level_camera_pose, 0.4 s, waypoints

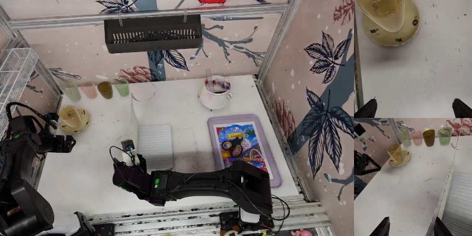R -206 707 296, -56 41 72, 83 28 48, 51. L -485 768 395, 4 86 51, 100 -1 -6, 90. Camera 903, -1 83 55, 100 1 0
R448677324444541572583528548051 L379692349504586551600499494090

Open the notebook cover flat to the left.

R436684326447542574579491561051 L379692349504587550600499495091
